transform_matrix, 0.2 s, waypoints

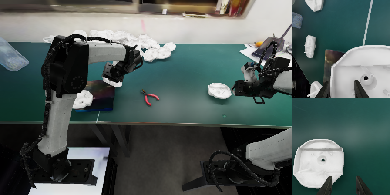R 349 -437 79, 62 -5 -79, -9 -100 -1, 37. L 430 219 82, 33 70 -64, 16 -70 -69, 37. Camera -86 3 563, 62 1 -79, 1 -100 0
right matrix: 0.783 -0.089 0.616 0.349 -0.075 -0.996 -0.050 -0.437 0.618 -0.007 -0.786 0.079; gripper: 0.037
left matrix: 0.932 0.155 0.329 0.430 -0.129 -0.703 0.699 0.219 0.340 -0.694 -0.635 0.082; gripper: 0.037

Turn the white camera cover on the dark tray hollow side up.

right matrix: 0.783 -0.089 0.615 0.349 -0.074 -0.996 -0.050 -0.437 0.617 -0.006 -0.787 0.079; gripper: 0.038
left matrix: 0.915 0.187 0.358 0.433 -0.119 -0.721 0.683 0.221 0.386 -0.668 -0.637 0.096; gripper: 0.038
